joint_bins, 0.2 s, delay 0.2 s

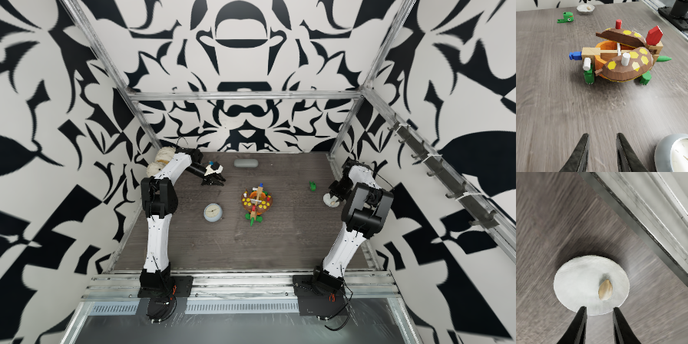R joints -24 120 95 -65 0 24, 367 -469 52, 0 0 -100, -74 -67 0, 24. L joints -6 141 127 -85 58 104, 429 118 120, -20 -83 -52, -97 22 1, 24. Camera -54 -57 801, 63 -1 -78, -1 -100 1

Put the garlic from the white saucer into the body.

127 128 127 129 128 135 70 128 128 128 128 128 128 68
